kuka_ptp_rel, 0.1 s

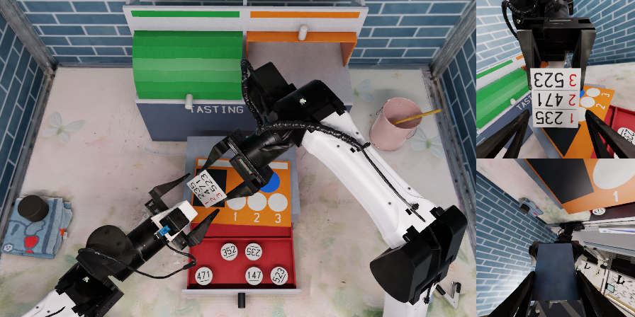R joints 35 114 116 -78 -53 78, 258 44 266, -34 74 -58, -66 -63 -41, 59. L joints -40 53 17 33 6 24, 246 75 229, 69 -72 -4, -67 -63 -40, 81. Camera 2 -4 867, 45 1 -89, 1 -100 -1

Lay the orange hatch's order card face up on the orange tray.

R: GRIP(55.7)
L: PTP_REL {A1 0.21, A2 0.07, A3 0.07, A4 -0.01, A5 0.21, A6 0.07}
L: GRIP(81.3)
